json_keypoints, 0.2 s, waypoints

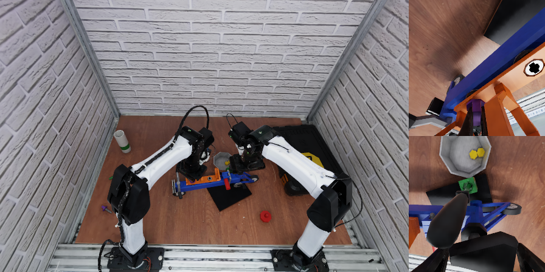R 295 -102 172, 14 1 -99, 20 -98 2, 77. L 262 106 144, -7 1 -100, -55 -83 4, 8. Camera -115 66 891, 63 -1 -78, 1 -100 2
{"right": {"points": [278.3, -103.5, 291.0, 285.5, -54.4, 171.4, 304.8, -149.8, 173.0]}, "left": {"points": [270.4, 105.3, 263.2, 254.1, 94.2, 144.0, 269.7, 117.7, 143.1]}}

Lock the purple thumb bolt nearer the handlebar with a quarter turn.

{"right": {"points": [276.7, -104.5, 299.2, 287.0, -53.4, 180.6, 306.2, -149.2, 181.2]}, "left": {"points": [270.5, 105.3, 263.3, 256.4, 97.5, 144.0, 267.4, 114.1, 143.3]}}
